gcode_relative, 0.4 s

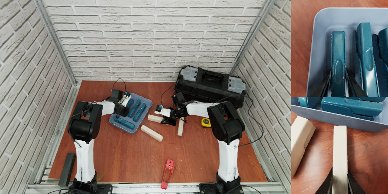R 391 -64 18, 14 57 -81, 97 -23 0, 25. L 472 177 16, 49 -25 -83, -46 -89 0, 36. Camera -137 61 877, 64 -2 -77, -1 -100 1

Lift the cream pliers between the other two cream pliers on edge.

T1 G91 G1 X-2.4 Y-1.6 Z18.0 A0.0 B0.1 C0.0 S0.0
T2 G91 G1 X1.7 Y0.0 Z40.9 A-0.3 B-0.6 C-0.1 S36.3
